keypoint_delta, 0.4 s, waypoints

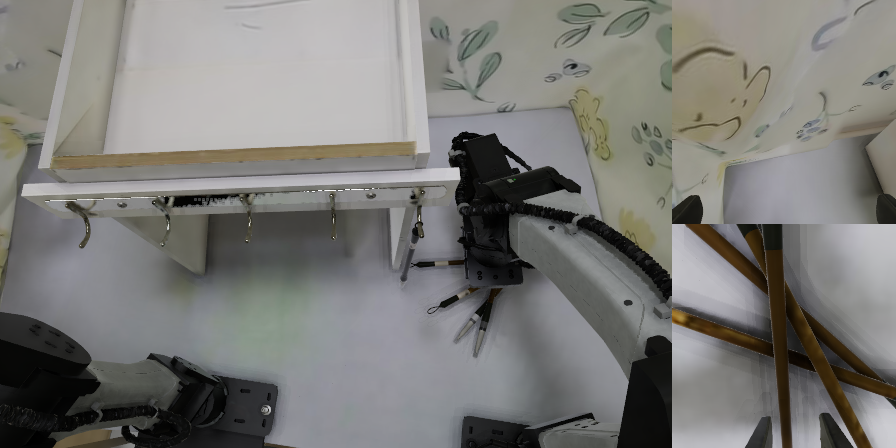R 166 683 172, 9 100 2, 1 2 -100, 27. L -472 406 289, 10 55 83, 99 3 -14, 94. Camera 721, -7 94 32, 100 7 0

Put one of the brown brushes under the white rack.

R496523509501501487501498496 L500500500
